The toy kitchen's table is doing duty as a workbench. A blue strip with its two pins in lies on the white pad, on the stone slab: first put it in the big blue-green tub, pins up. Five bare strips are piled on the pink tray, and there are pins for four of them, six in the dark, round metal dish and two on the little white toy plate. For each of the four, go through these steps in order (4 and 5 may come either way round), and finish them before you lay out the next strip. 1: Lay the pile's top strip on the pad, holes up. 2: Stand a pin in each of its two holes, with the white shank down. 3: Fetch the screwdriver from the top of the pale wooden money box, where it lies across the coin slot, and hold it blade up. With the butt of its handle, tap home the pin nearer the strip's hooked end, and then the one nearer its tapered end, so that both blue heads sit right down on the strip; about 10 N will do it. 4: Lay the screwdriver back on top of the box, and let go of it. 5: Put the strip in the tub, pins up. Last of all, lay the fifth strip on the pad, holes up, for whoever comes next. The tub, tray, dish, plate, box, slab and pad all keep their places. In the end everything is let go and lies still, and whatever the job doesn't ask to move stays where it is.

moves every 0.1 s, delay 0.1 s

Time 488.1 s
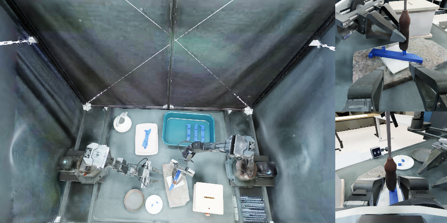C564 R517794279455537419586495449023 L502798289597517485485502401034

R497466501502499502490
R498480501
R498490501
R498490500
R498491500
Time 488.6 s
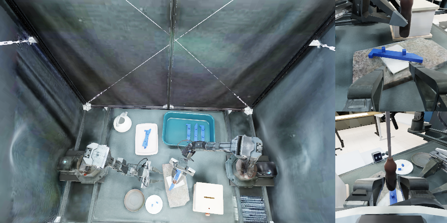C564 R517787279455538419586495450023 L502798289597517485485502401034

R498491500
R499494500
R499496500
R499497500
hold
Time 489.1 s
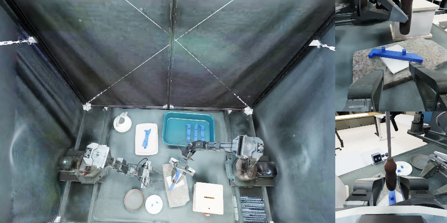C564 R516785279455538419587497450023 L502798289597517485485502401034

hold
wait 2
R503499498498502493490
R506498496495505485490
R507496495495506481490
R508497494496506480490
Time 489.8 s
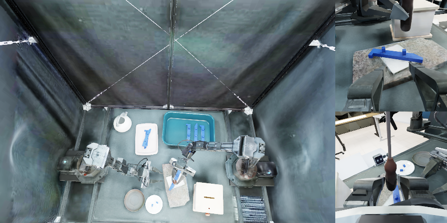C564 R518784278457540419582481446023 L502798289597517485485502401034

R508497494497507480490
R508498495497507480490
R507497495497507481490
R507498496497508480490
R507497495498509481490
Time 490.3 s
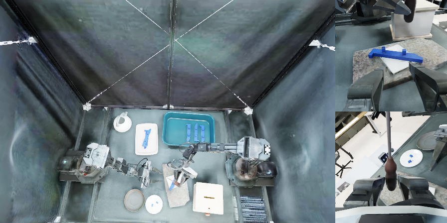C564 R522783275462549421563451440023 L502798289597517485485502401034

R507497495499509482490
R507498495499509482490
R507498495499510481490
R507499496499511482490
R506498496500511483490
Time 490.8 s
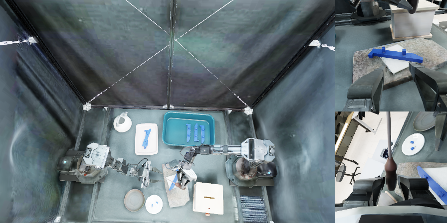C564 R527781272467557425534433434023 L502798289597517485485502401034

R506499496500511483490
R507500495500511482490
R507499496500512483490
R507499496501512484490
R507500495501513484490
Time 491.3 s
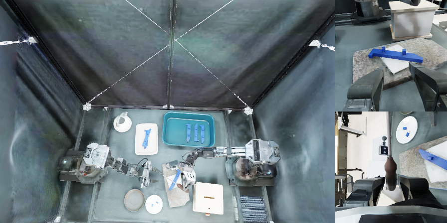C564 R531780270472566430499427432023 L502798289597517485485502401034

R508501495501513484490
R508501495501514484490
R508502495501514484490
R508503495501514485490
R509504495502514485490
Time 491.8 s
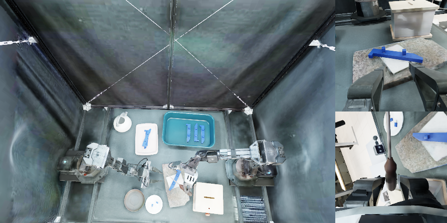C564 R534779267475573436464432437023 L502798289597517485485502401034

R509505496502515485490
R510506496502516485490
R510506496502516485490
R510507496502516485490
R510507496502516486490
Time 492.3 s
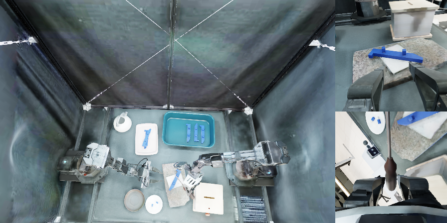C564 R538778264478579443433445450023 L502798289597517485485502401034

R510507496503517487490
R510507496503517488490
R510508496503517488490
R510508497502518488490
R509508497502518488490
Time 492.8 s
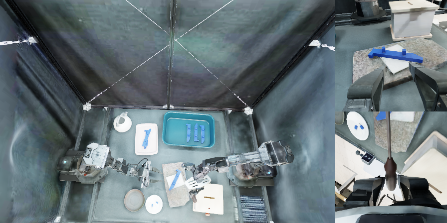C564 R542778261479585451412462472023 L502798289597517485485502401034

R510509496502518489490
R511509495503519489490
R511509494503519490490
R511509495502519490490
R511509496502519490490
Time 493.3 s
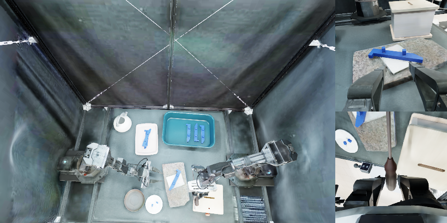C564 R547778257480588458402479502023 L502798289597517485485502401034

R511510496502519491490
R511510495502519492490
R511510495502519492490
R510511496502520492490
R509511497502520493490
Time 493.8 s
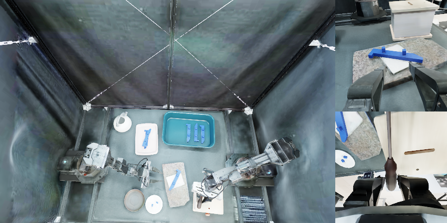C564 R551779254479591465407492535023 L502798289597517485485502401034

R509512497501520493490
R508513497501520494490
R507514498501518495490
R507515498501516495490
R506519499502509497490
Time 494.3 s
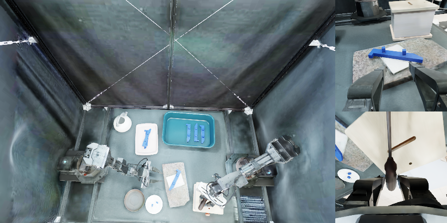C564 R555781252477593470422501563023 L502798289597517485485502401034

R505522500502503498490
R503522501
R502519502
R502516502503500498490
R502513502503500498490
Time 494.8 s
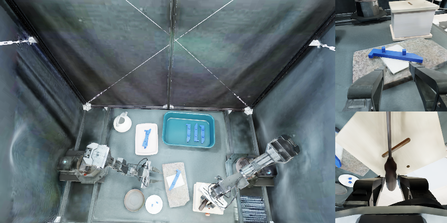C564 R555784251476593471424501565023 L502798289597517485485502401034

R502513502503499498490
R501513502503499498524
R501512503502499498524
R501509502502500499520
R500505502
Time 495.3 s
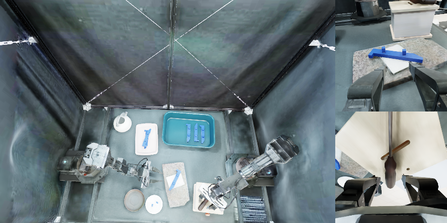C564 R556786252477593472424500565045 L502798289597517485485502401034

R500504501
R501502500
hold
R500480500
R500460500
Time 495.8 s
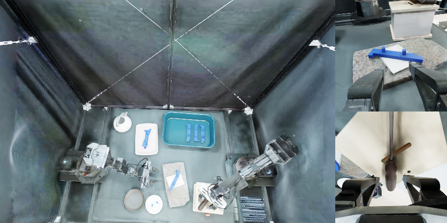C564 R556787252478594474424500565046 L502798289597517485485502401034

R487445508
R475442518
R477459518
R486478510
R495489501
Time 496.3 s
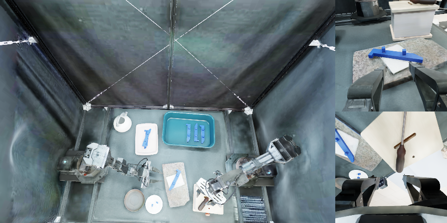C564 R551771257479594474424501565046 L502798289597517485485502401034

R496491500
R496493500
R496492500
R497494501
R498496501
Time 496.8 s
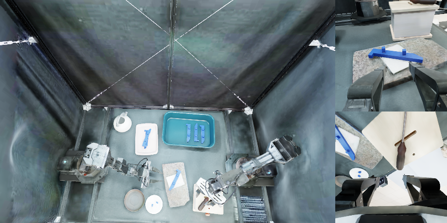C564 R551769256478594474424500565046 L502798289597517485485502401034

R498497501
R499498500
hold
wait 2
R496502502501499500500
R484510508505497498500
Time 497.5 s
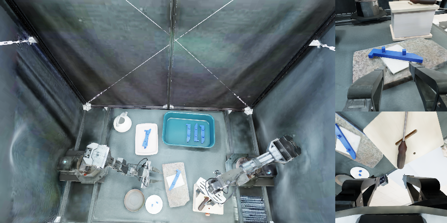C564 R550768256477594473424500565046 L502798289597517485485502401034

R468522517510495496500
R455536527514494493500
R448547537515492491500
R448555546516491489500
R453559551515491488500
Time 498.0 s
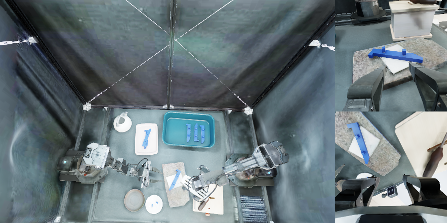C564 R531783268488599489416496554046 L502798289597517485485502401034

R462556549512491489500
R472548542509492490500
R483533529506495493500
R493516515503498496500
R499505504
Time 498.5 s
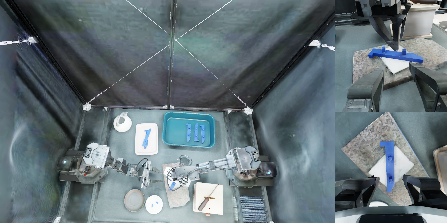C564 R520802284501600501411501546046 L502798289597517485485502401034

hold
hold
R501501501
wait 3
R500503500500500500494
R500506500500500500494
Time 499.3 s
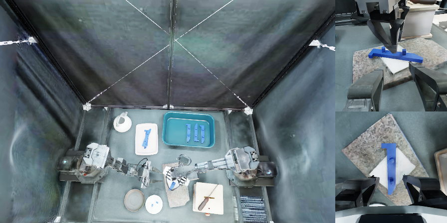C564 R520802285502600501411501545044 L502798289597517485485502401034

R501508500
R502508500
R503508500
R504509501
R504509501
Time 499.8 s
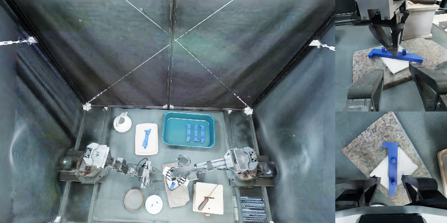C564 R519804285501600501411500545041 L502798289597517485485502401034

R504508501
R504509501
R504509501
R504509501
R504509501
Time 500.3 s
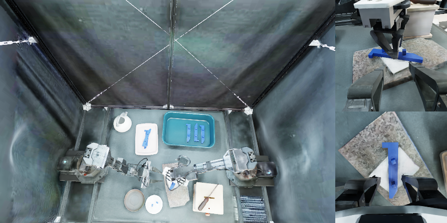C564 R519806285501600501411500545041 L502798289597517485485502401034

R505509501
R505509501
R505507501
R504505501
R504504501
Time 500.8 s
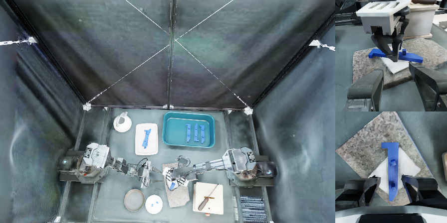C564 R519808285501600501411500545041 L502798289597517485485502401034

R504503501
R504503501
R504503501
R503503500
R502502500
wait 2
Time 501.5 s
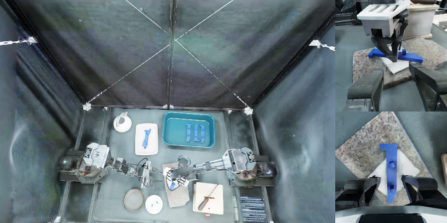C564 R520809285502600501411501545041 L502798289597517485485502401034

R501500500500500500460
R501500500500500500460
R500500500500500500474
R499499500500500500482
R499499500500500500482
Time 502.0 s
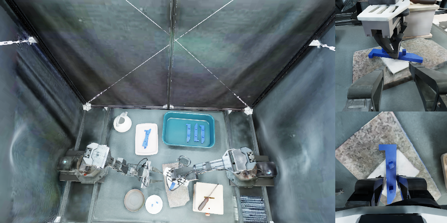C564 R520809285502600501411501545019 L502798289597517485485502401034

R499499500500500500482
R499492500
R499484500
R498478499
R496472499
R497458513500500503490
R499448527500499503490
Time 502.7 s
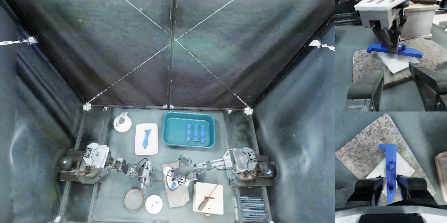C564 R522803285505600502410504544019 L502798289597517485485502401034

R500441538500500503490
R501441541500501503490
R500458526500501503490
R498476511500501503490
R497487500500500503490
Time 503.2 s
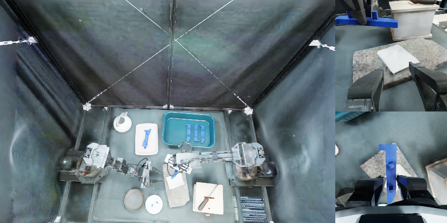C564 R523787299505600502411504545019 L502798289597517485485502401034

R496490498500499503490
R496490498500499503490
R496490498500499503490
R498492499
R498495499
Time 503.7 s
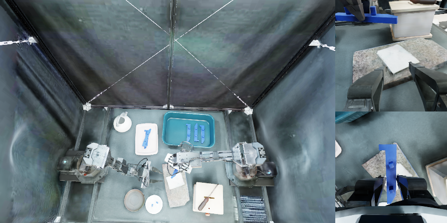C564 R522785299503600502411502545019 L502798289597517485485502401034

R499498499
hold
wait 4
R500500503
R498501511500499500490
R497502523500497500490
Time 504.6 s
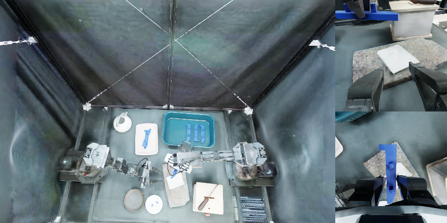C564 R522784299502600502410501543019 L502798289597517485485502401034

R496504539500495500490
R496507552500494500490
R498511562500493499490
R501513567499493498490
R505514572499492498490
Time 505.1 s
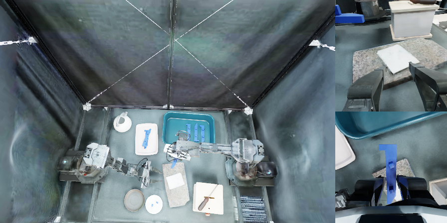C564 R520784319501600502404500529019 L502798289597517485485502401034

R509514574499492499490
R514514573499492499490
R517514570500492499490
R519513565500493499490
R520512558499494499490
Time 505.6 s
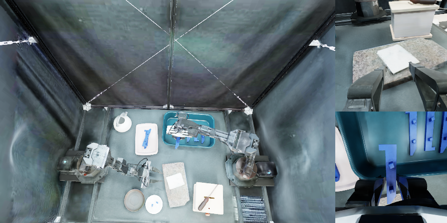C564 R526788349501600501401500513019 L502798289597517485485502401034

R519512549499495499490
R517510539499496499490
R511509525
R506508513
R503507506
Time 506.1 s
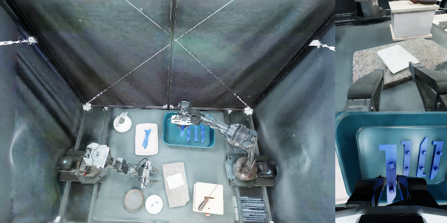C564 R532789363501600501400501506019 L502798289597517485485502401034

R502506504
R501507504
R501506504
R501505503
R501502503
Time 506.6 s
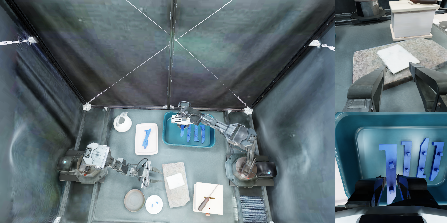C564 R532790364501600501400501507019 L502798289597517485485502401034

R501502502
hold
hold
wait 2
R500507499
R500512499
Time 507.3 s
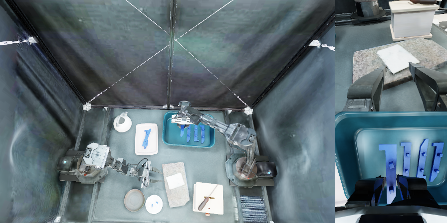C564 R532791365501600501400501507019 L502798289597517485485502401034

R501517499
R502519498
R503520498
R503520497
R502519497
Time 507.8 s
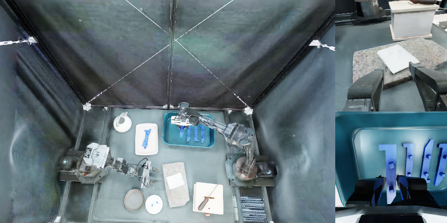C564 R532798365500600501400500507019 L502798289597517485485502401034

R502519497
R503519498
R503520497
R503519497
R503520497
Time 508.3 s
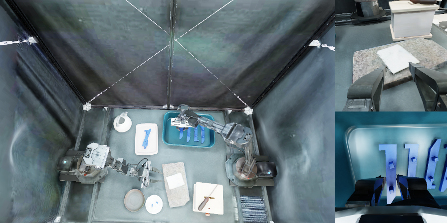C564 R532805365500600501400500507019 L502798289597517485485502401034

R503519497
R503519498
R503519497
R503520498
R503513497
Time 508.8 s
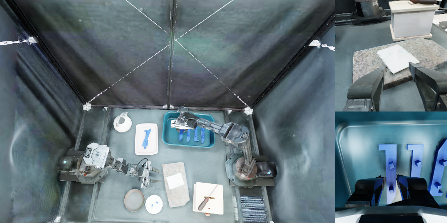C564 R532813365500600501400500507019 L502798289597517485485502401034

R504507497
R503503497
R503503497
R503503497
R503502497
R503502497500499499514
R502501498500499499512
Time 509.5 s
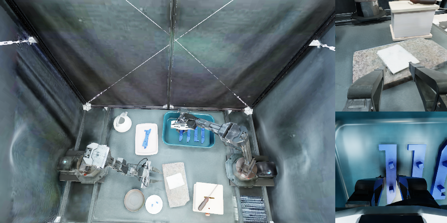C564 R532814365501600501400501507021 L502798289597517485485502401034

R500500498500499500509
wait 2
R499499499
R499479499
R499460499
R498443499501500501517
